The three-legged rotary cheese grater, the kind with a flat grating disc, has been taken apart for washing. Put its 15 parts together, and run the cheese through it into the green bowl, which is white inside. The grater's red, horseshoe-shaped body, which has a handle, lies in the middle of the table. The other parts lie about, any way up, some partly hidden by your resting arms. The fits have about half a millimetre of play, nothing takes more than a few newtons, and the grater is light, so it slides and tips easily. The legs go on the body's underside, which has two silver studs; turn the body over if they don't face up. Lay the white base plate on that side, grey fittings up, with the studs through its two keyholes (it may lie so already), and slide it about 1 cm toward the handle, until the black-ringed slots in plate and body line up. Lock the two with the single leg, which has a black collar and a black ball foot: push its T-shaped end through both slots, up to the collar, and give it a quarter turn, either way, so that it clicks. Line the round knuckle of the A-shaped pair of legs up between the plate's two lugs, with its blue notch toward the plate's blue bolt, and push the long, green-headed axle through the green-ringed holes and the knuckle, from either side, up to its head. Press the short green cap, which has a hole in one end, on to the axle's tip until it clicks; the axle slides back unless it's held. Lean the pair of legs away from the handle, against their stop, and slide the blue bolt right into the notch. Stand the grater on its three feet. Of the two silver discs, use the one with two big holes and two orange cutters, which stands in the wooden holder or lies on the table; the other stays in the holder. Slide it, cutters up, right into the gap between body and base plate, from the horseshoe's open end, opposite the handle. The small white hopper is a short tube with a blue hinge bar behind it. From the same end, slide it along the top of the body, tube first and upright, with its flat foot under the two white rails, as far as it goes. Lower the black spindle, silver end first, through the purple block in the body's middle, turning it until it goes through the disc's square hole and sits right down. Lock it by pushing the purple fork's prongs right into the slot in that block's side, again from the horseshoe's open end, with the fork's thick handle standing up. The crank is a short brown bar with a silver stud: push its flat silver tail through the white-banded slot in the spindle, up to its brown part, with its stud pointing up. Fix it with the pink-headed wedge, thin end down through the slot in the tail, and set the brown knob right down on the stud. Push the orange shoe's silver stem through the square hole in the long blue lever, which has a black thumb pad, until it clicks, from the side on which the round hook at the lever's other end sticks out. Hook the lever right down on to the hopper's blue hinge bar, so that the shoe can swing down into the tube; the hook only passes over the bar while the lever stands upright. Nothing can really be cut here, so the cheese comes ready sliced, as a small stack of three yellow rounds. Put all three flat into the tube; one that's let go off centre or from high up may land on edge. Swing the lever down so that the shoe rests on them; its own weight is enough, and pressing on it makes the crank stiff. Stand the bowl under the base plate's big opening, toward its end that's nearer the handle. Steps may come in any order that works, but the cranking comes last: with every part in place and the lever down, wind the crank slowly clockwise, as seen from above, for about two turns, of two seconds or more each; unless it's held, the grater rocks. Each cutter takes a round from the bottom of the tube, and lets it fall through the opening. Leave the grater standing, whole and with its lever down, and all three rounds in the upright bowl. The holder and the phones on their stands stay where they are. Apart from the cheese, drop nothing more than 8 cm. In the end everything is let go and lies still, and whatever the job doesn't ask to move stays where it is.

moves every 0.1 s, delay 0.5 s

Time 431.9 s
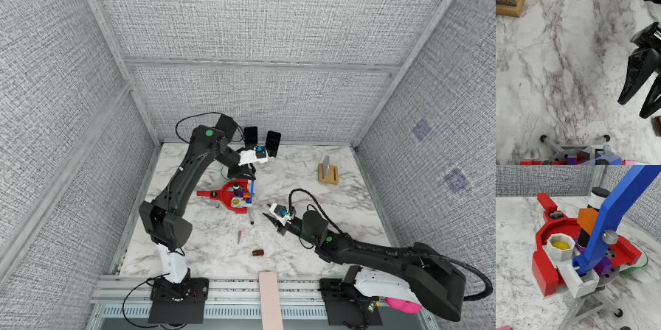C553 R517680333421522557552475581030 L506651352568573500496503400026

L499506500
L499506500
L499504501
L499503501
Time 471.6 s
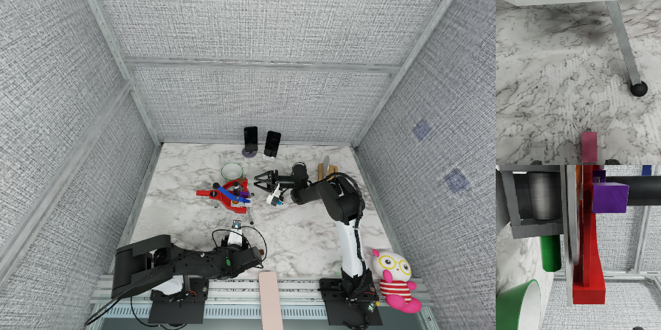C553 R507692372400500500500400499044 L490714322505560580599504491038

L507511504498503497500
L507510504498503497500
L506509503498503497500
L506506501498503497500
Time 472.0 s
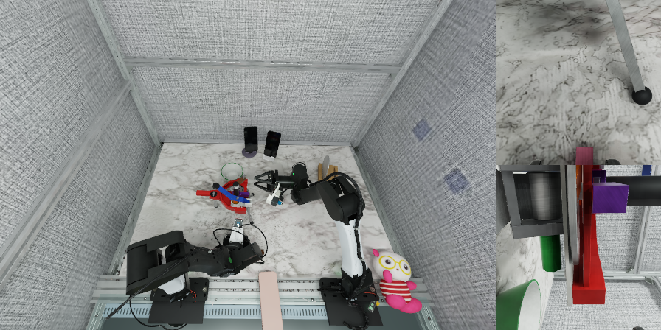C553 R507692372400500500500400499044 L491717325505559580600503491038

L506504500498503497500
L505503499498503498500
L504504499498503498500
L503504499498503498500
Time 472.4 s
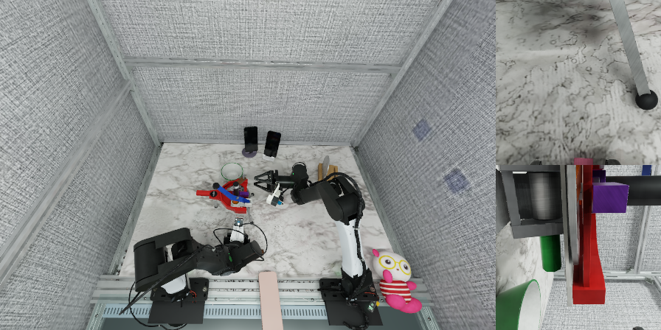C553 R507692372400500500500400499044 L492719327506560580600503491038

L503504499
L503502499
L502501499
L501500500
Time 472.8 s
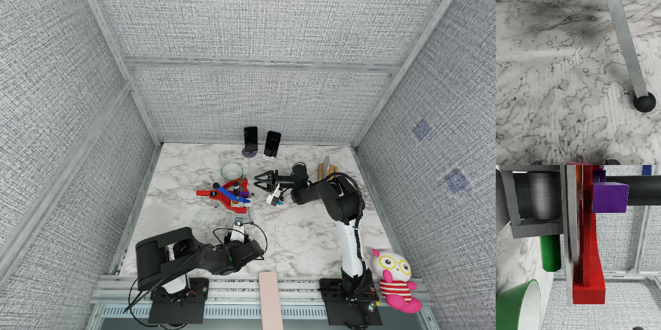C553 R507692372400500500500400499044 L492719327507560580599502490038

hold
hold
hold
L499500500500499500463
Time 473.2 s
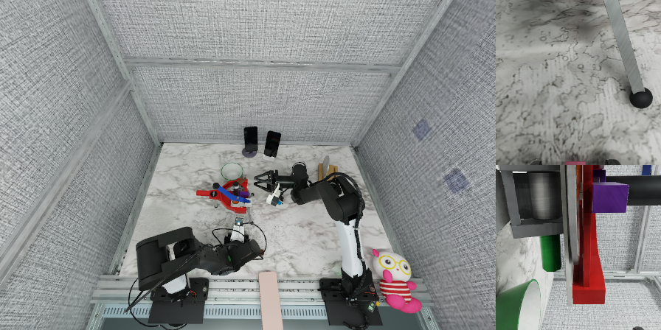C553 R507692372400500500500400499044 L493720327510561579599500488038

L499500500500499500463
L499500500500499500484
L499500500500499500490
L499500500500499501490
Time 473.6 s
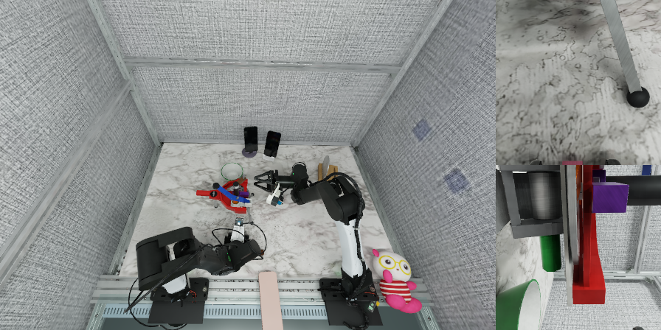C553 R507692372400500500500400499044 L493720327510561579599500487038

L499500500500499501490
hold
hold
hold
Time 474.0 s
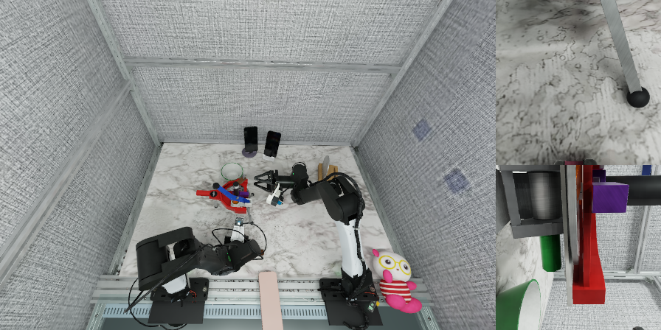C553 R507692372400500500500400499044 L493720327510561579599500487011

hold
hold
hold
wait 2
R505488493 L500494500
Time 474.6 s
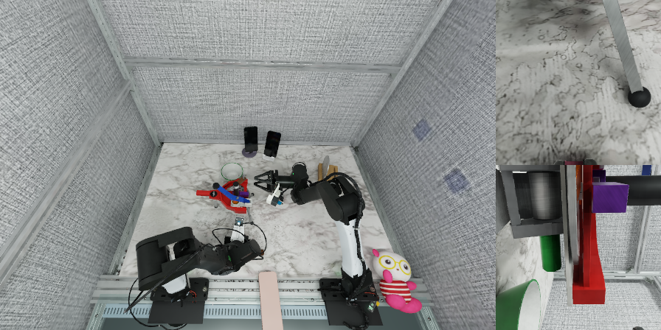C553 R507692372400500500500400499044 L493720327510561579599500488011

R511476486 L500488500
R511476485 L500488500
R512469484 L502483501
R511470482 L504480501501501497490
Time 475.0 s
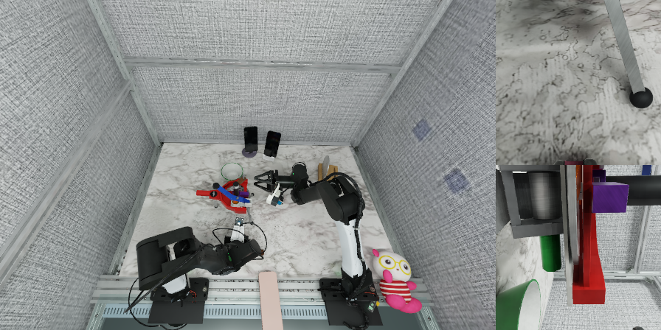C553 R507692372400500500500400499044 L493720327509561579599501488011

R511475481497499499500 L504480501502501497490
R510470482497498499500 L505480500502501497490
R509467484497498499500 L506483499
R508470485496498499500 L506484499
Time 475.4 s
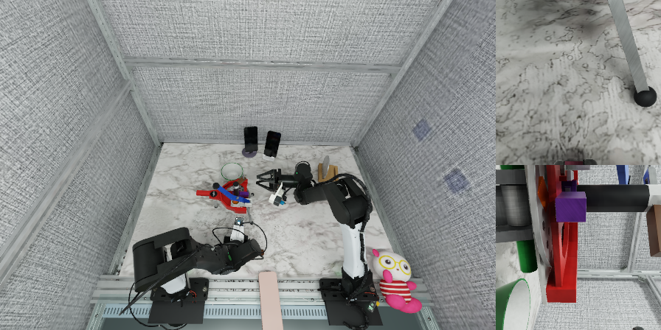C553 R510683370400499501501400496044 L492719326507562578599503488011

R506469487495498499500 L507484498501500497490
R504469490494498498500 L506485498501500497490
R502467492493497498500 L507486498502500496490
R501474495495497498500 L506487498502500496490
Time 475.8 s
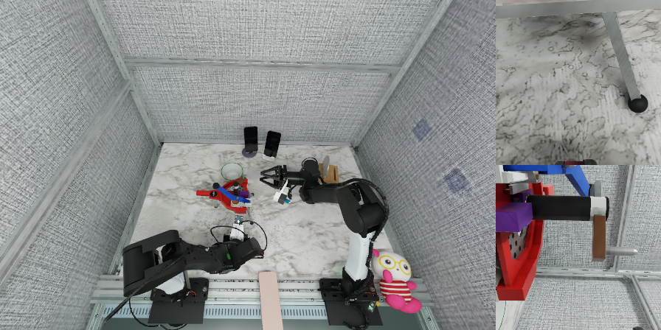C553 R513671367400498502501400494044 L492715326507562578599503488011

R498471499496498499500 L508487498502500496490
R495471502495498499500 L510486499502500496490
R492465504495498499500 L512485499502500496490
R493471501496498499500 L510487499502500496490
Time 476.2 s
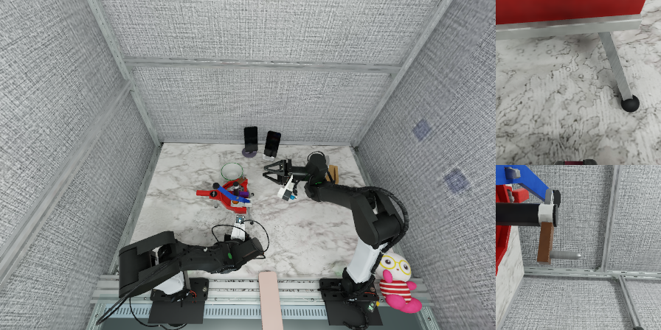C553 R515659364400499502501400495044 L493713325507562578599503488011

R488474506496498499500 L516488504501500497490
R483478514495498499500 L522489508501501497490
R477477521496498499500 L530489512500502497490
R480492518494499498500 L523492509500502497490
